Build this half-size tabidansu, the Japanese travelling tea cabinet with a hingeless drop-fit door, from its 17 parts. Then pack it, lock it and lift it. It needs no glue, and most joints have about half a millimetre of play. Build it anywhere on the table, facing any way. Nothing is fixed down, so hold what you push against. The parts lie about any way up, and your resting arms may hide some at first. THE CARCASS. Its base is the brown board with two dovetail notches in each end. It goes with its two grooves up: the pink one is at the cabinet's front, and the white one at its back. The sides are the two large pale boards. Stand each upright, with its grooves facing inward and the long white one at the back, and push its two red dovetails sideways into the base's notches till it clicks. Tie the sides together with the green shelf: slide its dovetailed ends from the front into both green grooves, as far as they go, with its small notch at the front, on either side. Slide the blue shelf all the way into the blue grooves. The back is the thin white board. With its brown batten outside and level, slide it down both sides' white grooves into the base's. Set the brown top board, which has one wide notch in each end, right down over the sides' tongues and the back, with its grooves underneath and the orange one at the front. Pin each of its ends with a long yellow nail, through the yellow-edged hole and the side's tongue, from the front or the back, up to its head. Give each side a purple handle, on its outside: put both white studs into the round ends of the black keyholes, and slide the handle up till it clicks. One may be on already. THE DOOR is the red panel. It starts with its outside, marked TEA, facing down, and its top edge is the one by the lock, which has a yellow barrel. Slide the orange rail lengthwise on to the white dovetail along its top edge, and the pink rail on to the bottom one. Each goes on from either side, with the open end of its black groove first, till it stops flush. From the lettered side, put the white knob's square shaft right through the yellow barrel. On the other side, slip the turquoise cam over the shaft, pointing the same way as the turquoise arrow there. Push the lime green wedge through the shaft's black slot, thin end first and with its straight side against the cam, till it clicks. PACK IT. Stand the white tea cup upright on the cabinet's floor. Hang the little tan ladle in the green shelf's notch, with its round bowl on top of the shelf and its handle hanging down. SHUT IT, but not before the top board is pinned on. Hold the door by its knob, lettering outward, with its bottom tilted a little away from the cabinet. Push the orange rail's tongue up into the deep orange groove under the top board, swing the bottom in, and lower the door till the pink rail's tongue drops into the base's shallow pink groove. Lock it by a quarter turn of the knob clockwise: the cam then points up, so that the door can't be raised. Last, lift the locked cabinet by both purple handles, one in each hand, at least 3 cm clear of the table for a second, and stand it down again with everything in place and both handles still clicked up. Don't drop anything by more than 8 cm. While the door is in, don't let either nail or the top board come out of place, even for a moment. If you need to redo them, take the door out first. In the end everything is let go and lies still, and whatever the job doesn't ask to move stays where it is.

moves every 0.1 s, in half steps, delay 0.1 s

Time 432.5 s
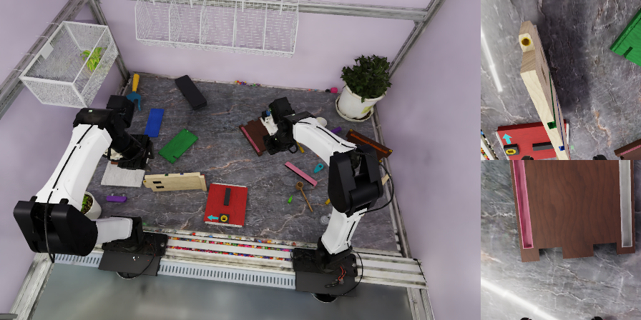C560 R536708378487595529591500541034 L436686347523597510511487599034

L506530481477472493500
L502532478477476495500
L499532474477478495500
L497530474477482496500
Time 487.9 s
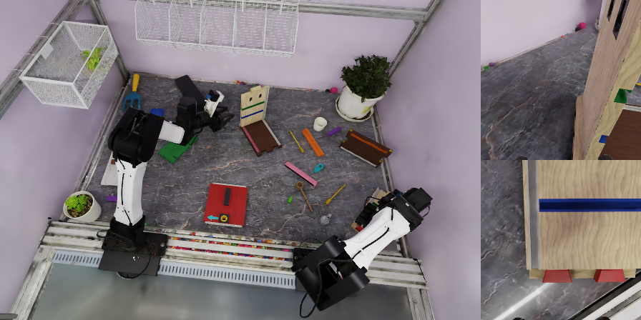C560 R608707305518597518574499432043 L497705418583522552555491417041

R485512492495500509500
R487508493497500506500
R494504497
R496502498
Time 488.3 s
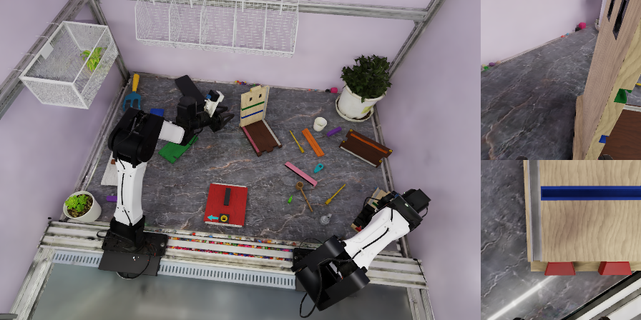C560 R606709304515598516574500432043 L497705418583522552555491417041

hold
hold
hold
R505516506
R507530509
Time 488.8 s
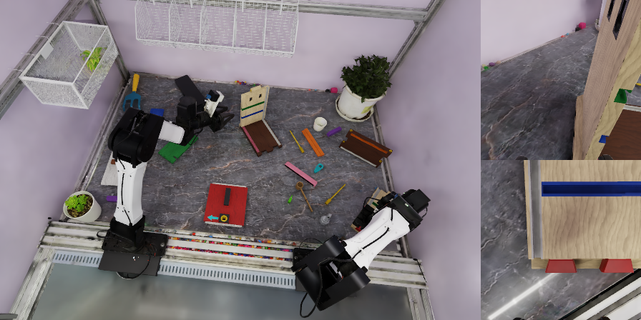C560 R606709304514598515574500432043 L497705418583522552555491417041

R512540513
R520540518
R523536522505500493500
R523530522505500491500
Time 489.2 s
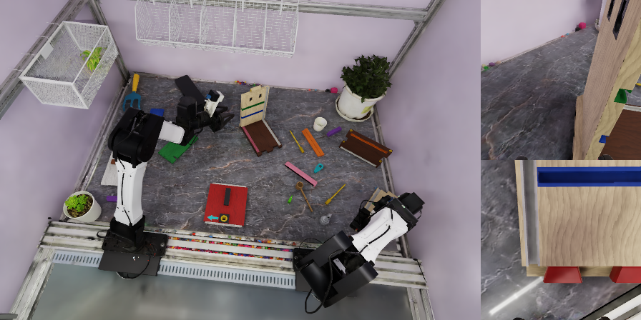C560 R605716303511599513574501432043 L497705418583522552555491417041

R523522522507500489500
R520510518507500491500
R520508516505502491500
R518508514505502493500
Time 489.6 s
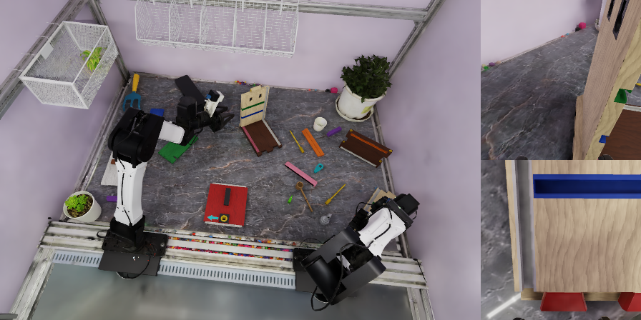C560 R606721304512598514574500433043 L497705418583522552555491417041

R513514513503502494500
R513514513504500496500
R513514513504500496500
R513508513503500494500
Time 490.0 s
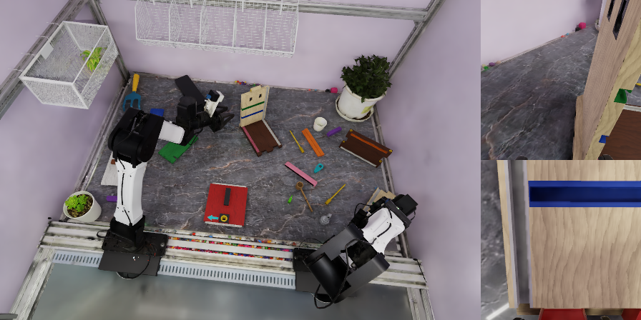C560 R607723305512598514574500433043 L497705418583522552555491417041

R513502511503502494500
R511498511503502494500
R511496511503502494500
R509498509504500496500
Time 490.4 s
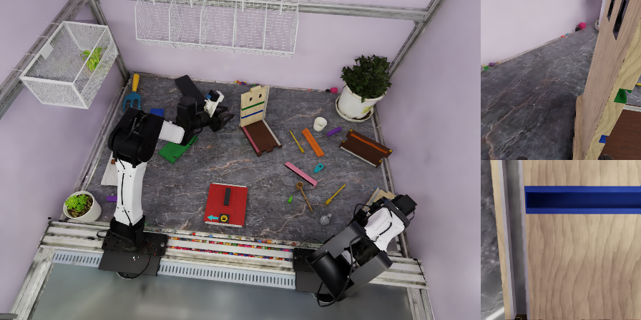C560 R607724305512598514574500433043 L497705418583522552555491417041

R509498509
R507498505
R504498504
R504498504
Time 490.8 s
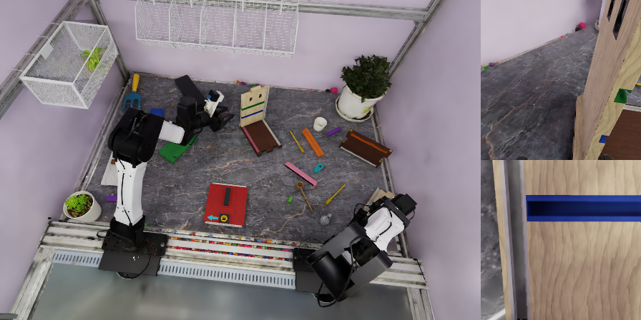C560 R608724306513598515574500433043 L497705418583522552555491417041

R504498504
R504498504
R504498504
R504498504
R504498504
R504498504
R504498504
R504498504
R506498503
R504498504
R504498504
R504498504
R504498504
R504498504
R504498504
R504498504
R504498504
R504498504
R504498504502500498460
R504498504502500498460
R502500502500500498471
R502500500500500498472
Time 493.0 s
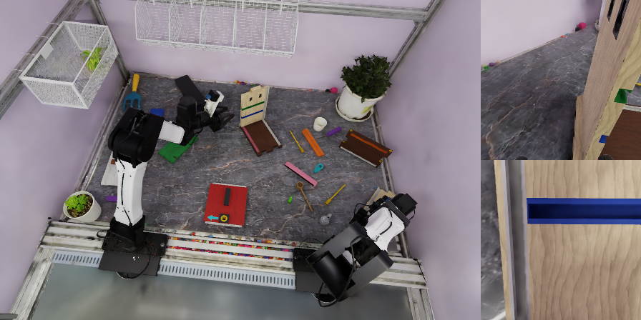C560 R608724307514598516574500433029 L497705418583522552555491417041

R500500498500500498472
hold
hold
hold
hold
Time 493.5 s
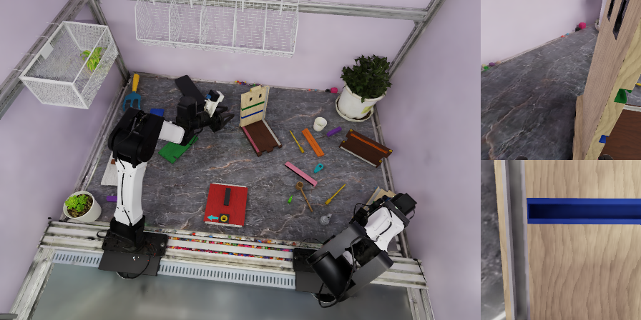C560 R608724307515598516574500433029 L497705418583522552555491417041

R500492498
R500486500
R498480500
R498474502
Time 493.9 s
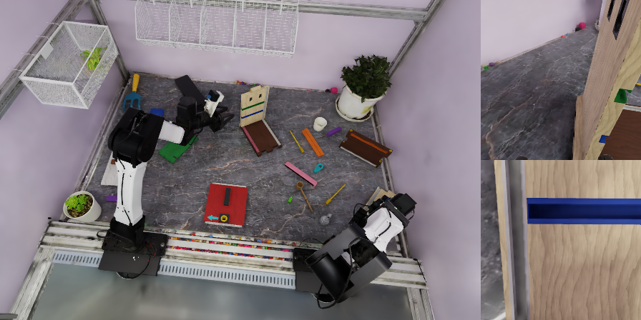C560 R608724307515598516574500433029 L497705418583522552555491417041

R499468508
R501466510
R499466510
R499468508
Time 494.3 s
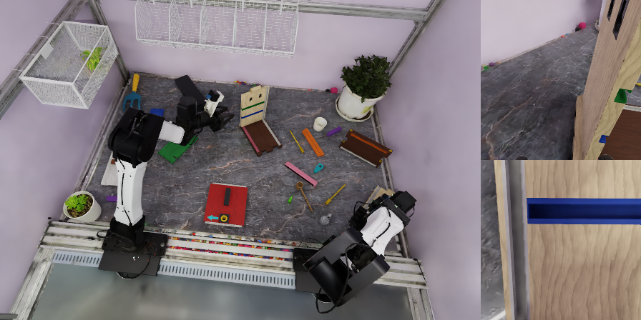C560 R607721307514598516574500433029 L497705418583522552555491417041

R499468508
R499468508
R501474506
R502478504
